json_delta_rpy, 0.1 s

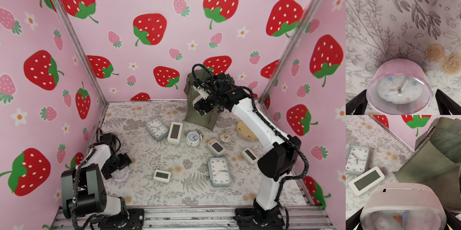R 455 -81 286, 62 30 -72, 61 -76 21, 90. L 209 352 43, 1 0 -100, 62 -79 1, 95. Camera -135 56 886, 65 2 -76, 0 -100 -2

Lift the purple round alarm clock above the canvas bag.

{"right": {"position": {"x": 11.5, "y": -0.5, "z": 7.4}, "rotation": {"roll": 1.6, "pitch": -1.8, "yaw": -1.0}, "grip": 0.52}, "left": {"position": {"x": 0.2, "y": 0.0, "z": -3.8}}}
